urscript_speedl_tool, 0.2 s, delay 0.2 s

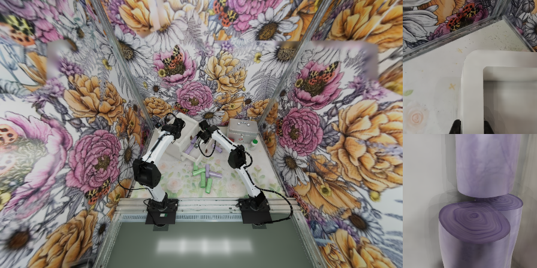R -21 786 599, -46 85 26, -73 -52 44, 25. L -256 640 515, -59 68 43, 50 -11 86, 17. Camera 901, 1 76 65, 100 -1 0

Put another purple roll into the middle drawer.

speedl(in_tool([0.000, 0.001, 0.001, -0.02, 0.00, 0.00]), a=5) # right
rq_move(218) # right
speedl(in_tool([0.000, 0.000, 0.000, 0.00, 0.00, 0.00]), a=5) # left
rq_move(247) # left
